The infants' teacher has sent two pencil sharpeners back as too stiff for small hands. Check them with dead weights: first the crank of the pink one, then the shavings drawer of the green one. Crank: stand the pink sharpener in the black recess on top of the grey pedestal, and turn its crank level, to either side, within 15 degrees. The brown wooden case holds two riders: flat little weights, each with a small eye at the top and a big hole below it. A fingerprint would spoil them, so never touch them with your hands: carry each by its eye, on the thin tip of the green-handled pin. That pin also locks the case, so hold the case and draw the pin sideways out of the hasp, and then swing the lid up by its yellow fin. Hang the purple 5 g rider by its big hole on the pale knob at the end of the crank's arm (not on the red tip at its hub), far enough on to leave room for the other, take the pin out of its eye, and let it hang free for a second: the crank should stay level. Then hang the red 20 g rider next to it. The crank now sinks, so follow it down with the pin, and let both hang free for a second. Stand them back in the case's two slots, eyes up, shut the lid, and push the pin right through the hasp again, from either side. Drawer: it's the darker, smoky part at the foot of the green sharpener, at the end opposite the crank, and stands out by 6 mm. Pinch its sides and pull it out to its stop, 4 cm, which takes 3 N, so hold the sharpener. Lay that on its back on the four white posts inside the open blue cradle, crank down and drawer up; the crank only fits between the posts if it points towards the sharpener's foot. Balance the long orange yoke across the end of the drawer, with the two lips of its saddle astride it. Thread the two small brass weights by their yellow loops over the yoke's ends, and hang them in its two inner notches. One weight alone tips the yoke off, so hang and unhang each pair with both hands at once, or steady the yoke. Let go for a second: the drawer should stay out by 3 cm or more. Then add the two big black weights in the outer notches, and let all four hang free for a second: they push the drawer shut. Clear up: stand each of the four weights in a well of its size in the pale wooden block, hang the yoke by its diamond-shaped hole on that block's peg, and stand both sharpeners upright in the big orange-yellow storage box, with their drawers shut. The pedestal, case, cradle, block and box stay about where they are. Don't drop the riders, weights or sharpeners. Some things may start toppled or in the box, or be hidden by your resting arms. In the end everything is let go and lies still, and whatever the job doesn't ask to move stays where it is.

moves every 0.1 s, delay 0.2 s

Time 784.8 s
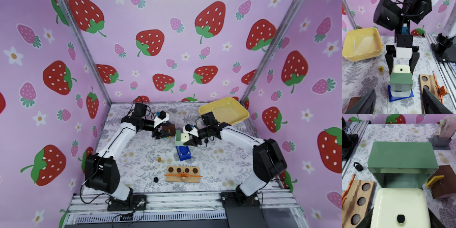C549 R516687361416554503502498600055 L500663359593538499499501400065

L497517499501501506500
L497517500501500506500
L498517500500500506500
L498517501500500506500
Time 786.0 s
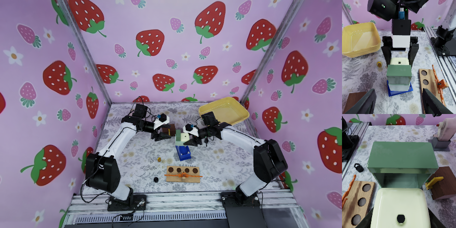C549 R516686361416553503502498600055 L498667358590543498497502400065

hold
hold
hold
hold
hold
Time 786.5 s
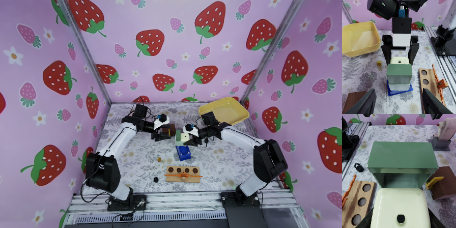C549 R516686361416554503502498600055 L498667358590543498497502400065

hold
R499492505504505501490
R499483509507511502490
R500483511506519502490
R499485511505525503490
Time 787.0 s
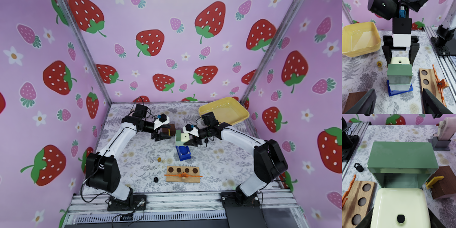C549 R516686361416554505504498600055 L498667359590543498497503400065

R499492510503531503490
R501496511501536504490
R503495515501540505490
R504490518502542506490
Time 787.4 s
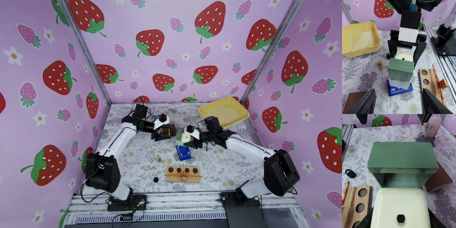C549 R517685359419554523524495597055 L498667359590543498497503400065

R505488520503544506490
R507487520504545506490
R509490520504546506490
R512493520504547505490
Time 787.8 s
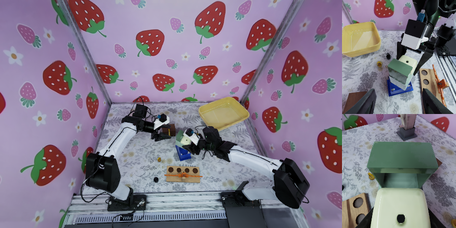C549 R519687357431556547554497584055 L498667359590543498497503400065

R509492521504546506490
R506489521505546506490
R506497517504542504490
R508500514505539503490
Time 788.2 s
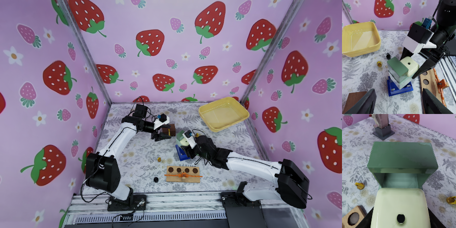C549 R520689357452557567579497561055 L498667359590543498497502400065

R510502512506532503490
R509503512506527503490
R506499513506520503490
R503494513507515504490
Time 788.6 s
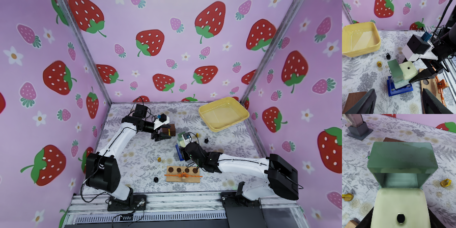C549 R520694356473558577593495537055 L498667359590543498497502400065

R501488512507511505490
R499486511507509504490
R498486510507507504490
R497486510507507503490
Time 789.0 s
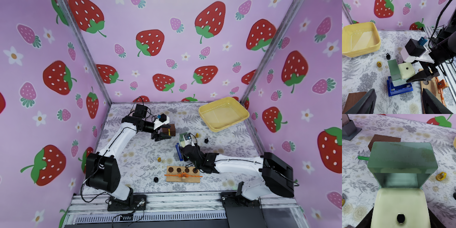C549 R522697357480558579596495528055 L498667359591542498497502400065

R497487510507506503490
R497488509506506503490
R499490507505505502490
R501493505503503501490
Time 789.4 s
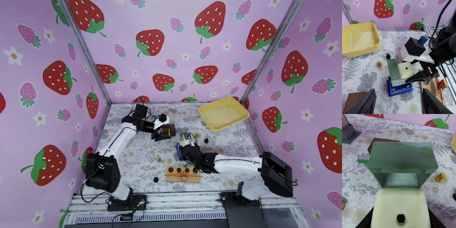C549 R522696358481556581597496525055 L498667359591542498497502400065

R501497502
hold
hold
hold
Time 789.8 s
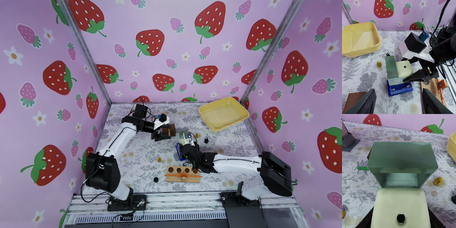C549 R522693360483553583598497522055 L498667359591542498497502400065

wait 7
R502505499
R503509498
R502513498499500499490
R502518498
R502522498498500498490
R502525497
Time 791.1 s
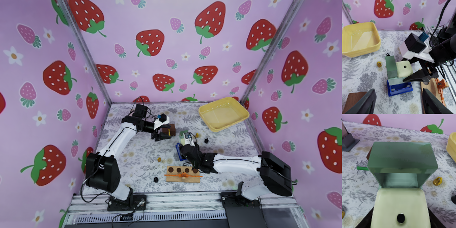C549 R522694360483552583598497522055 L498667359591542498497502400065

R501522497
R499519498
R498513499
R497509499
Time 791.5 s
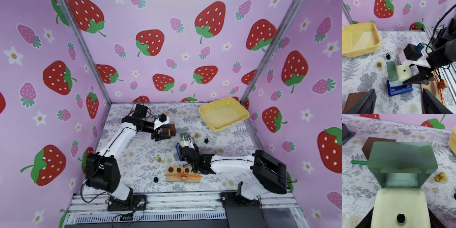C549 R522700359485554583597494522055 L498667359591542498497502400065

R499506498
R500506497
R501506497
R502506497
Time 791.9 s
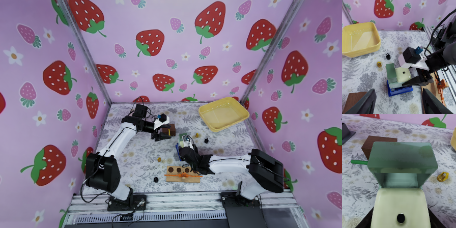C549 R521702360484554583598495522055 L498667359591542498497502400065

R502506497
R502506497
R501504498
hold
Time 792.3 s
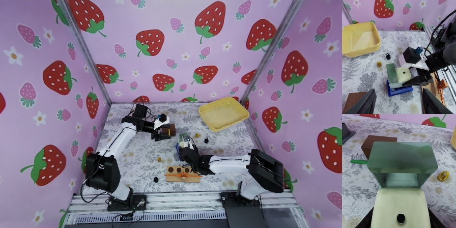C549 R522703359484554583598495522055 L498667359591542498497502400065

hold
hold
hold
R499503500
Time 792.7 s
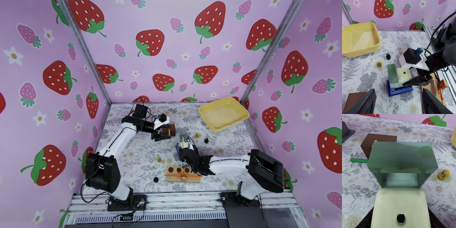C549 R522703359484554583598496522055 L498667359591542498497502400065

R499506499
R500505499
R500503499
hold
R499498501
hold
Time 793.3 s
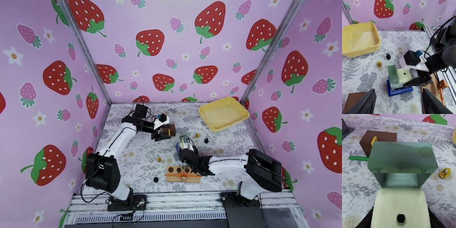C549 R522705359484554582597495522055 L498667358591542498497502400065

R500502501
R500504501
R500504500
R500503500
hold
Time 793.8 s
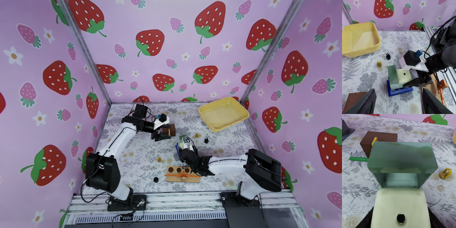C549 R521705359484554583598496522055 L498667358591542498497502400065

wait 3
R501503500
R501506500
R501508500
R500509500
R500505501
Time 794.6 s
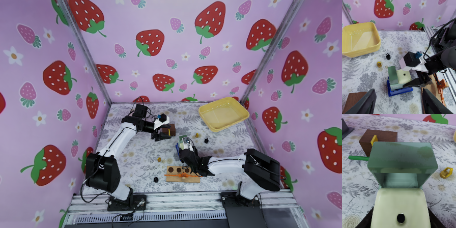C549 R522707359484554583598496522055 L498667358591542498497502400065

R499502501
hold
hold
hold
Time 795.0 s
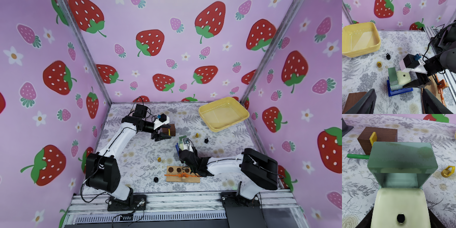C549 R521708359484554583598496522055 L498667358591542498497502400065

hold
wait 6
R501501500499500500523
R501501500499500500523
R501501500499500500516
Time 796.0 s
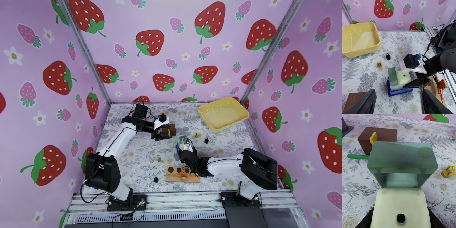C549 R521708359484554583598496522058 L498667358591542498497502400065

R501501499
R501501499
hold
R502501500
R502501499
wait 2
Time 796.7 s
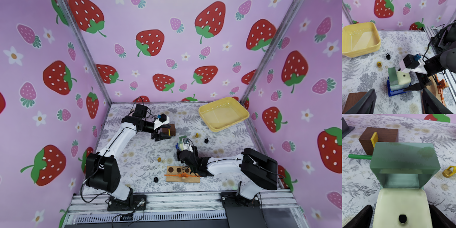C549 R521708359483554583597497522077 L498667358591542498497502400065

hold
hold
hold
hold
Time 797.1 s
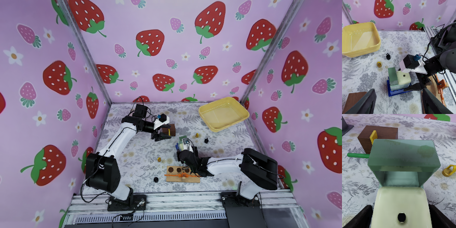C549 R521709359484555582597496522077 L498667358591542498497502400065

R496482502503500503500
R492466504505500507500
R493457501504500506500
R495454498504501505500
R499454492502500502493
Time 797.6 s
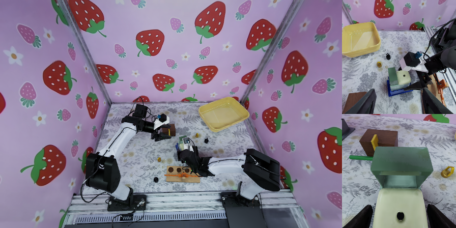C549 R521705359482553583598498522077 L498667358591542498497502400065

R504457486501499499493
R511456490499495496486
R516454496499493493486
R519454505497485489486
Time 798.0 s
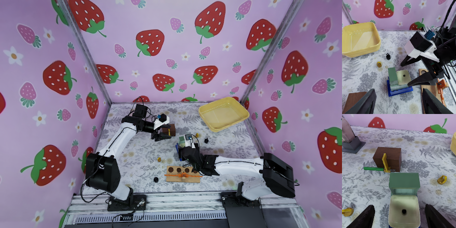C549 R521691356478551583597503524068 L498667358591542498497502400065

R520456511497477485487
R520472521494469479491
R517488526491462475500
R516500530490457475500
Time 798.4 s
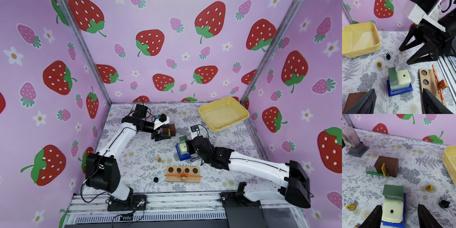C549 R528675360473553580594498533048 L498667358591542498497502400065

R514506530489453477500
R514514528490451479500
R513518527490450482500
R512527523491449483500
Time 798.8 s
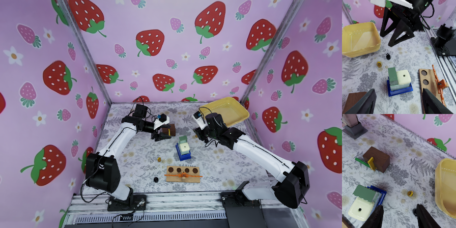C549 R539672375466568565579483559046 L498667358591542498497502400065

R512533521491450485500
R510541516491451486500
R510545512491452486500
R508551507490454486500
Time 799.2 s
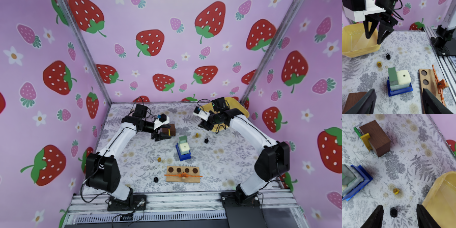C549 R546681388458581541546480586046 L498667358591542498497502400065

R508554503490455486500
R502553495490458487500
R497550489490460488500
R498541484491468491500
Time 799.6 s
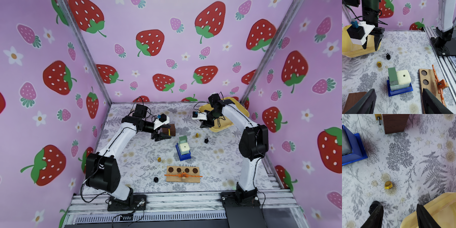C549 R548697395460590517505484598046 L498667358591542498497502400065

R500535482491476494500
R500522482492484496500
R499513487494490498500
R498507491495493499500
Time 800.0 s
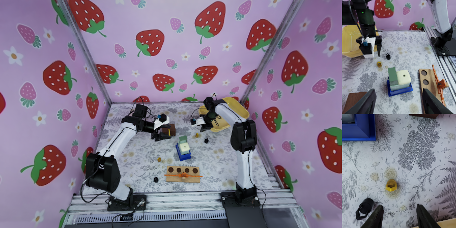C549 R548709394466594501478491597046 L498667358591542498497502400065

R497506492496495500500
R496506493496496500500
R497507492495496500500
R497507493496497500500
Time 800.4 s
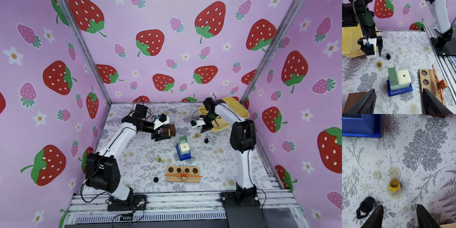C549 R549710393467594499474492596046 L498667358591542498497502400065

R497504494497498500500
R498501496
R499499498
hold
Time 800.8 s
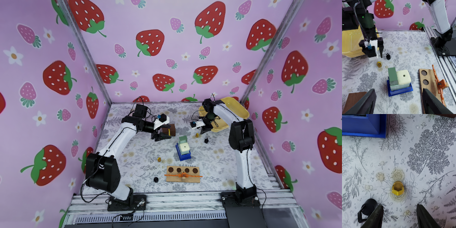C549 R548712391468595495471495596046 L498667358591542498497502400065

hold
hold
hold
R499504498500502501500
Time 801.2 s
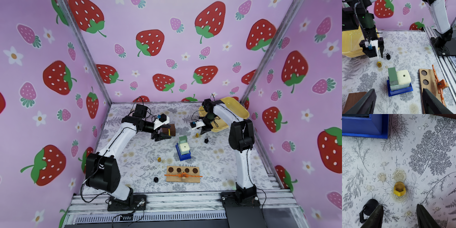C549 R548712391468595494470496595046 L498667358591542498497502400065

R499508495499503501500
R498519493499506500500
R496525494499508500500
R493520502503509501500
R490512510506508502500
R491507509505506501500
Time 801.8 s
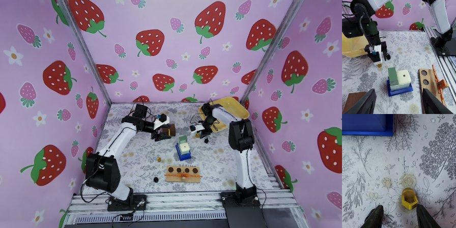C549 R548720387468594491474500596046 L498667358591542498497502400065

R492501509505505501500
R495499507504504501500
R498499504503503501500
R499498502502503500493
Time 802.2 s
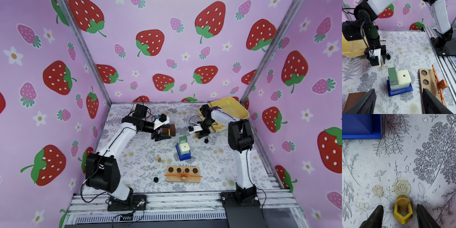C549 R546723389467594496478497597046 L498667358591542498497502400065

R500498501501502500493
R500497501501502500486
R500497501501502500486
R500497501502502500486
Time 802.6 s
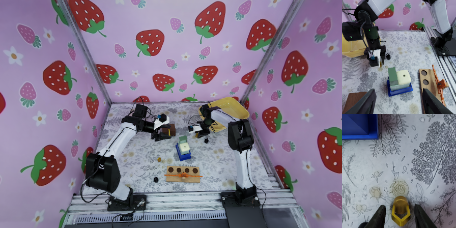C549 R546723390467594496479496598037 L498667358591542498497502400065

R500497501502501500486
R500495501502501500486
R500494502502500500487
R500495502501500500493
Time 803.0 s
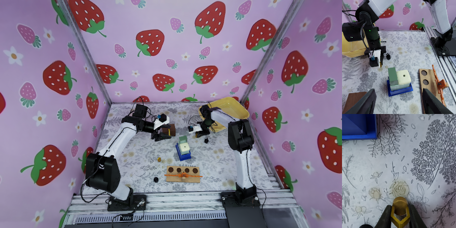C549 R546724389467594497480496598023 L498667358591542498497502400065

R500495502501500500493
R500496501501500500493
R500497501
R500497501
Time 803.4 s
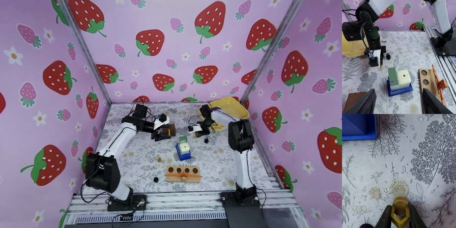C549 R546723390467594497480496598023 L498667358591542498497502400065

hold
hold
hold
R499490504502500500490
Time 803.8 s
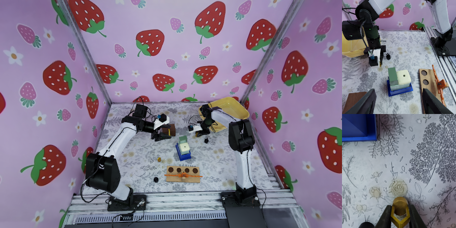C549 R545722390466594498480495598023 L498667358591542498497502400065

R499479508504500501490
R505467507504502501490
R511458503503504500490
R520455486499508499490
R526456471496510498490
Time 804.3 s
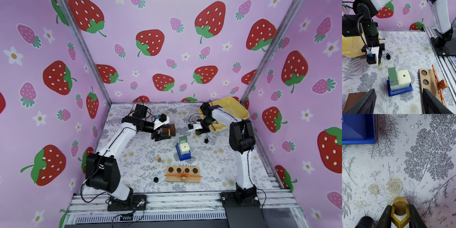C549 R545717391466594501481492598023 L498667358591542498497502400065

R533461457495515498490
R536467448495518499490
R537483440495521499490
R536495439496523500490
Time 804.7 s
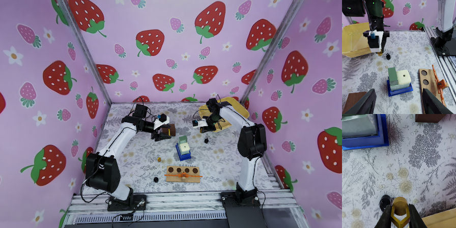C549 R551701383466594506490490599023 L498667358591542498497502400065

R532515441497522500490
R528528449499522501490
R519540462500518501490
R513545473501514501490
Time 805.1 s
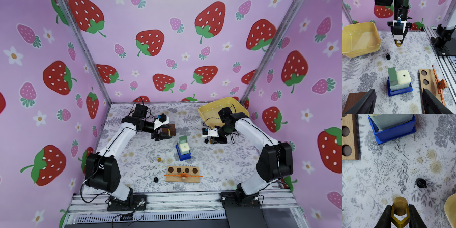C549 R562698360468594508510495599023 L498667358591542498497502400065

R507546488501510500490
R504546497501507500490
R503539506502505500490
R502535508501503500490
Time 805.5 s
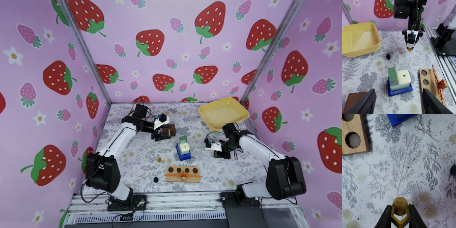C549 R567711346469595508522499598023 L498667358591542498497502400065

R502526510502502500490
R502520509503502500490
R502514508503502500490
R502512505
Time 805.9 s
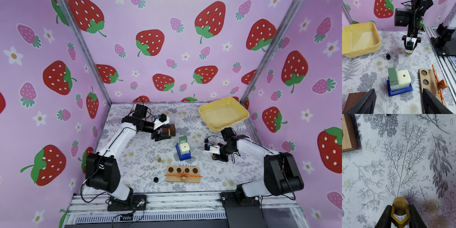C549 R567719347469594511524497597023 L498667358591542498497502400065

R503510504
R503510502
R503510500498501500524
R503510499498501500524
